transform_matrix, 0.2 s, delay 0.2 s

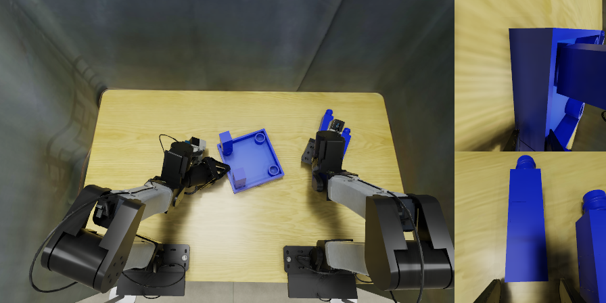R 331 -266 16, 65 -27 -71, -37 -93 2, 51. L 250 37 23, 33 -74 -58, 20 -54 81, 23. Camera 39 25 781, 33 1 -94, 1 -100 0
right matrix: 0.662 -0.366 0.654 0.331 -0.249 -0.930 -0.269 -0.266 0.707 0.016 -0.707 0.016; gripper: 0.051
left matrix: 0.921 0.204 0.331 0.250 0.387 -0.545 -0.744 0.037 0.029 0.814 -0.581 0.023; gripper: 0.023

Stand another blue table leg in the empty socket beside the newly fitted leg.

right matrix: 0.656 -0.341 0.674 0.368 -0.233 -0.940 -0.249 -0.275 0.718 0.007 -0.696 0.024
left matrix: 0.915 0.237 0.326 0.244 0.403 -0.568 -0.718 0.042 0.015 0.788 -0.615 0.012; gripper: 0.022
